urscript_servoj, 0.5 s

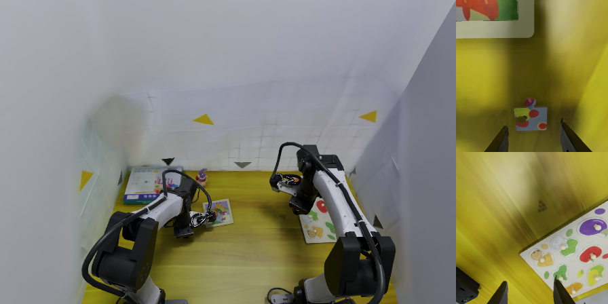R joints -2 88 77 -78 1 -57, 265 -240 164, 2 0 -100, 82 -57 2, 38. L joints -17 97 52 -46 1 63, 256 151 23, -1 -1 -100, -99 -17 1, 44. Camera -77 23 903, 62 -4 -78, -5 -100 2
servoj([-0.0309, 1.5337, 1.3365, -1.3592, 0.0111, -0.9964]) # right
rq_move(150) # right
servoj([-0.2991, 1.6904, 0.9107, -0.7999, 0.0158, 1.1075]) # left
rq_move(134) # left

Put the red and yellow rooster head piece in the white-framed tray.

rq_move(151) # right
servoj([-0.2981, 1.7213, 0.8923, -0.7491, 0.0172, 1.1077]) # left
rq_move(133) # left
